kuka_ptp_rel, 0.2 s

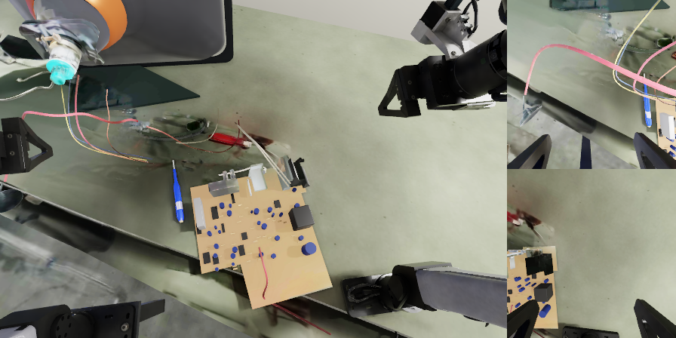R joints 0 81 95 -84 -3 -4, 287 -298 258, 32 7 -94, 8 -100 -4, 92. L joints 2 67 76 -73 3 -2, 256 315 232, 42 -2 -91, 6 -100 5, 81. Camera 58 2 549, 42 -9 -90, -11 -99 5

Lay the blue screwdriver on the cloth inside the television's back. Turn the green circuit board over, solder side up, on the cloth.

R: PTP_REL {A1 5.05, A2 3.61, A3 -0.15, A4 -0.15, A5 0.99, A6 3.83}
L: PTP_REL {A1 -6.44, A2 -3.34, A3 -7.76, A4 4.65, A5 -3.28, A6 -6.79}
L: GRIP(76.5)
